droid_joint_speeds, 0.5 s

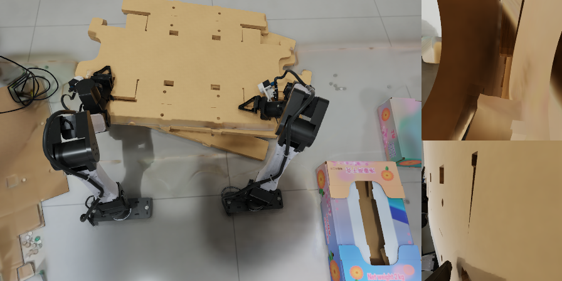R joints -27 116 68 -62 -58 -30, 323 -232 74, 24 84 -49, 1 -51 -86, 77. L joints 10 104 40 47 15 -83, 475 264 129, 96 -10 -26, 26 -7 96, 42. Camera -146 -32 1007, 36 -6 -93, -7 -100 4

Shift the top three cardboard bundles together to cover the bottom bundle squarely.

[0.05, -0.06, 0.01, 0.05, -0.02, 0.15, 0.15, 0.01, 0.00, 0.01, -0.01, 0.02, 0.01, 0.67]
